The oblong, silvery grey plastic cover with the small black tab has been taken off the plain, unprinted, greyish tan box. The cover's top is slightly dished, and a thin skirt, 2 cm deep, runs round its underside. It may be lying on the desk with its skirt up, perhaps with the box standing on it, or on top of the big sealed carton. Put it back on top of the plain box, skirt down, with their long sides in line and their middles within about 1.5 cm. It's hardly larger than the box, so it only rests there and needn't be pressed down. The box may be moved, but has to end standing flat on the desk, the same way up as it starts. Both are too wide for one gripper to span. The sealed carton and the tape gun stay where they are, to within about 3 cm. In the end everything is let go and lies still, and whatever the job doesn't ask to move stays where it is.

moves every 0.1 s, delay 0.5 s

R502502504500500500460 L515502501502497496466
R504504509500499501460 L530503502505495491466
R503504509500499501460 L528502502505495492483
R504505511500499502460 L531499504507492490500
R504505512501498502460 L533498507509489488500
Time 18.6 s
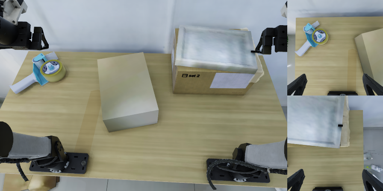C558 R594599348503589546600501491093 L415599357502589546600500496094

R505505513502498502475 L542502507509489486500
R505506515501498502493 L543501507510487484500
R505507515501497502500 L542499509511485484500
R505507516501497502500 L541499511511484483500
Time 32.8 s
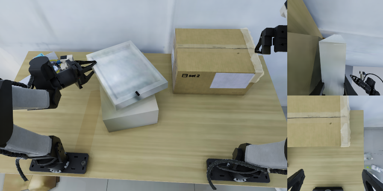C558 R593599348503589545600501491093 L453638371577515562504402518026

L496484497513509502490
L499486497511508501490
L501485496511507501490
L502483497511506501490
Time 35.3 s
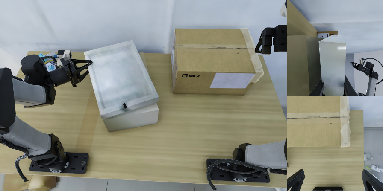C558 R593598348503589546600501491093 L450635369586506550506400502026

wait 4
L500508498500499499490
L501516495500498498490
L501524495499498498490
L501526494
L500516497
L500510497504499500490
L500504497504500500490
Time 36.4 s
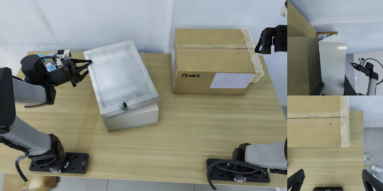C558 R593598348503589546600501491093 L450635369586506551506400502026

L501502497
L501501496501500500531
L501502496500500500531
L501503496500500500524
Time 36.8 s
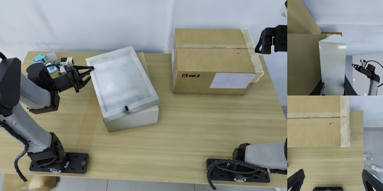C558 R593598348503589546600501491093 L450643369585506553504400505026

L501504496
L501504496
L500504497
L486501494498500502500
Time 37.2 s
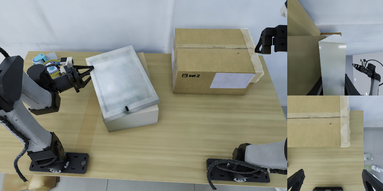C558 R593598348503589546600501491093 L450643369585504553504400502043

L472499490497500503500
L463497486497501505500
L473503489498504504500
L487512493497506501500
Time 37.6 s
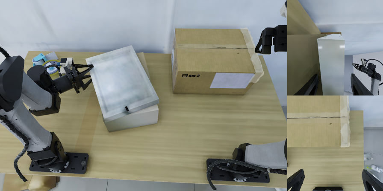C558 R593598348503589546600501491093 L450644368585504553504400502055

L500528496496507498500
L505535501497506498500
L509522506501505499500
L513506509506504501500
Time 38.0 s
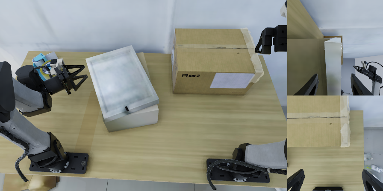C558 R593598348503589546600501491093 L440642367581508558508400502055

L520492513508503502500
L523490517506501501500
L522492518504500500500
L518493519503498500500
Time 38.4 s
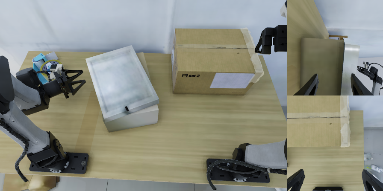C558 R593598348503589546600501491093 L438654367583512554506401511055

L509493516503498500500
L503493512502498500500
L488495503
L477496496
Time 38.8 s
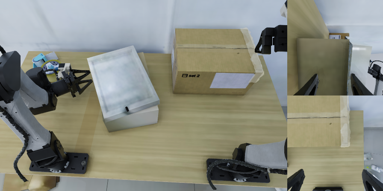C558 R593598348503589546600501491093 L445654369585510551508401506055

L466484488500500500525
L462470480501502501525
L472452477501505500513
L482446476499507499500
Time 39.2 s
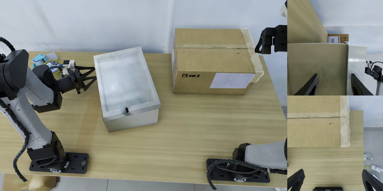C558 R593598348503589546600501491093 L448653373585509552508400505055

L495467478495507496500
L503486479492507494500
L505496482492505494500
L506498487495504495500
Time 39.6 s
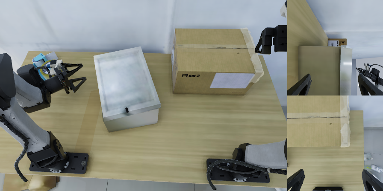C558 R593598348503589546600501491093 L435646371581510558510401503079

L504495492498504496500
L503492495501503497500
L502490496502503497500
L502491497502502498500
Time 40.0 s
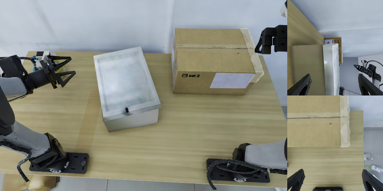C558 R593598348503589546600501491093 L431637368583512555512401504079

L501493498
L500495499
L500497500
hold
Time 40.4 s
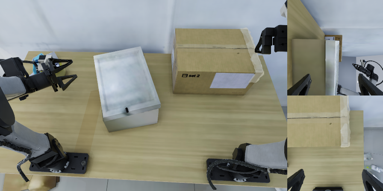C558 R593598348503589546600501491093 L432638366584512554510401507079

hold
hold
hold
hold
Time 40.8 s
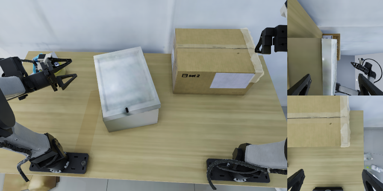C558 R593598348503589546600501491093 L433636365585510553508400505079

hold
hold
hold
hold
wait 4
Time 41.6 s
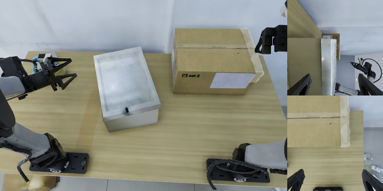C558 R593598348503589546600501491093 L433635365585509553508400505079

done
